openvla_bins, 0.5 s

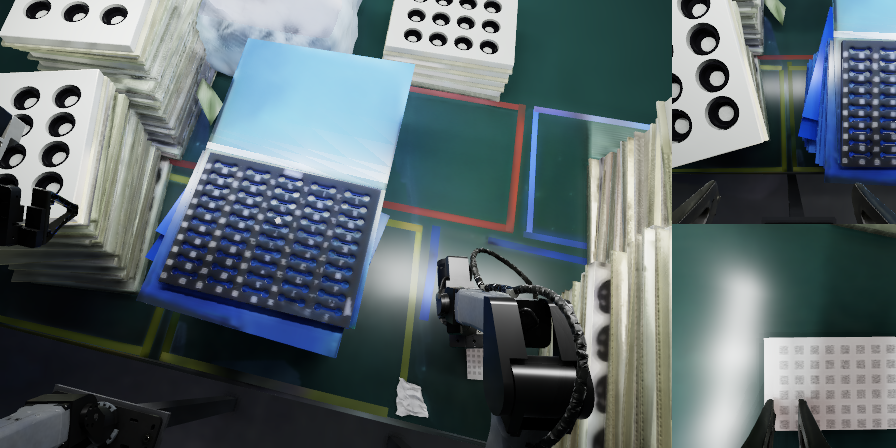R 296 224 906, 46 36 81, -8 93 -37, 19. L -380 -27 532, 12 -11 99, 97 21 -10, 93. Camera 943, 0 -35 -93

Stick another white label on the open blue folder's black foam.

128 128 128 129 130 129 8 128 128 128 128 128 128 255
